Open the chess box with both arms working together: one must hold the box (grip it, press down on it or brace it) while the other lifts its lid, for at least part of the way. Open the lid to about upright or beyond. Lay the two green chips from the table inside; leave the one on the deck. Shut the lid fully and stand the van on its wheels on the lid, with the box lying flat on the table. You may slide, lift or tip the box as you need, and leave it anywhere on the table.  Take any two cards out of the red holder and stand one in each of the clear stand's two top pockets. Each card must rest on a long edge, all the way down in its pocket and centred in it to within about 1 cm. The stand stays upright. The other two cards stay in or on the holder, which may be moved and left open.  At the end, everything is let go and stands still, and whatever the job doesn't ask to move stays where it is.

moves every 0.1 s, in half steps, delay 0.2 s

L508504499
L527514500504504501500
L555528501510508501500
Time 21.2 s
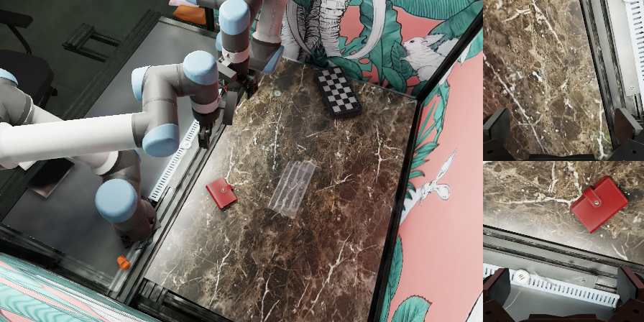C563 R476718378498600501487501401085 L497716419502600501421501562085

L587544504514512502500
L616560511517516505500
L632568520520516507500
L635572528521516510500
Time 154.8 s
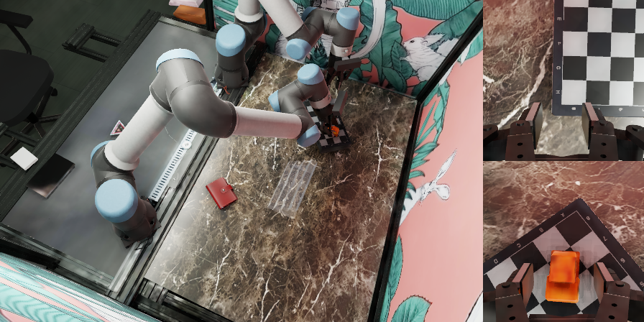C563 R589772420546588486462505408049 L592765465504598480403500477034

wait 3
R497488500
R496476502
R493464502
R492452503
R490446505
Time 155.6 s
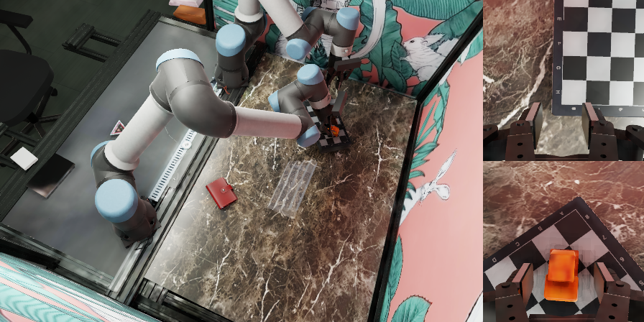C563 R589772420546588486462505408049 L592765465504598480403500477034

R490442505
R492440506
R492440506
R495450506
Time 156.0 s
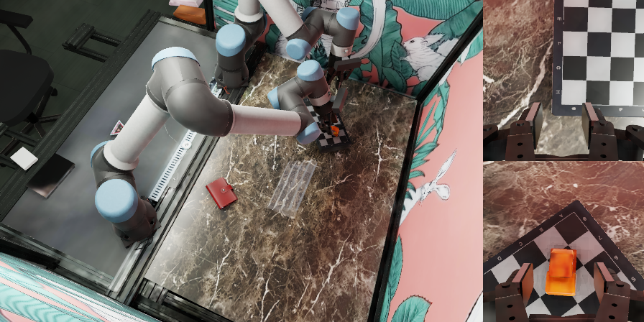C563 R588768420546588486462505408049 L592765465504598480403500477034

R496460505
R499470504
R500478503
R502482504
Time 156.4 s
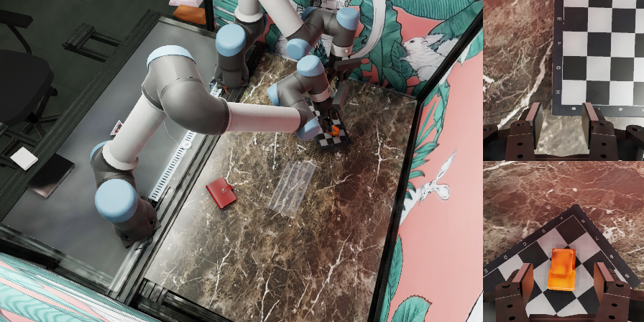C563 R587763420545588485462505408049 L592765465504598480403500477034

R502484504
R502484504
R502488501
R502492501
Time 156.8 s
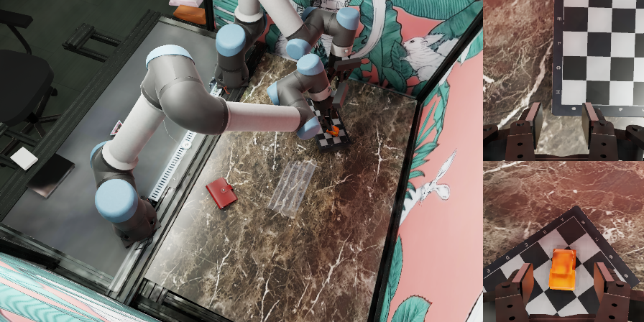C563 R587762421546588486462505408049 L592765465504598480403500477034

hold
hold
hold
R498504499
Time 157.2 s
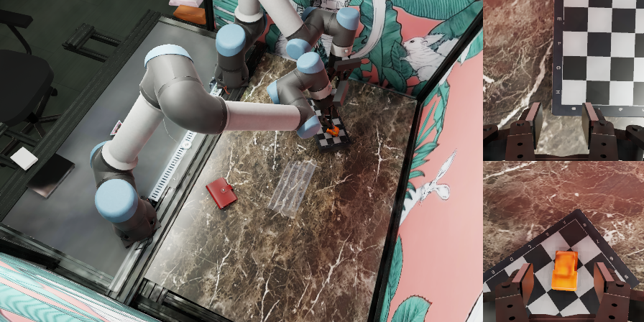C563 R587760421546587486462505408049 L592765465504598480403500477034

R498504499
R498504499
R498504499
R498504499
R498504499
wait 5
R498500496500504503500
R492500482505514507500
R479498460509528514500
R463492436516546522500
R445486412522564530500
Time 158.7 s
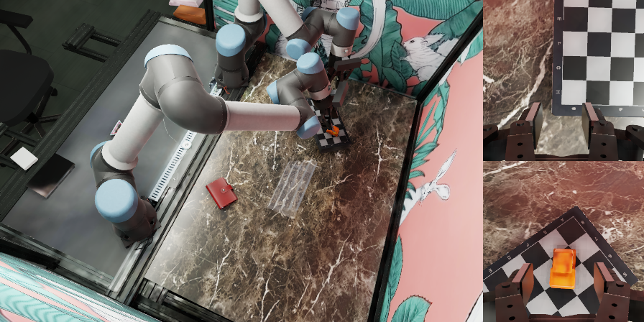C563 R586761420545588485460505409049 L592765465504598480403500477034

R426480393525580535500
R406474380525594541500
R391468375523602544500
R379462378520606544500
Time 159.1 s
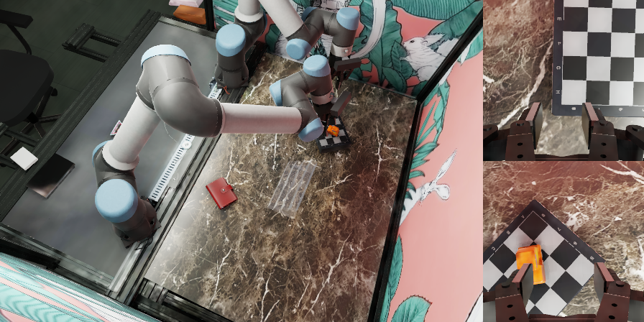C563 R580760411531594484439506421049 L592765465504598480403500477034

R373458386514604542500
R380456400510596538500
R394458418505584534500
R418466439503564527500
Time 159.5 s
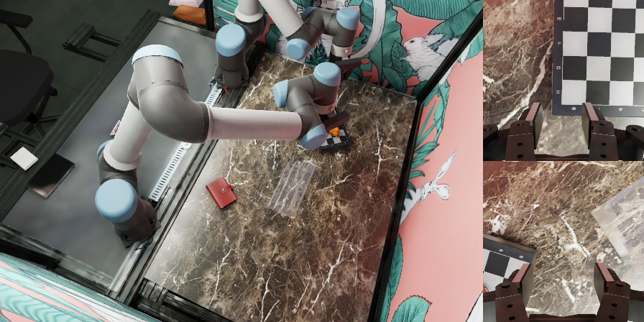C563 R567757397506599484412498453049 L592765465504598480403500477034

R445476460501542517500
R467484477502524510500
R482490487500512506500
R492494493500506503500
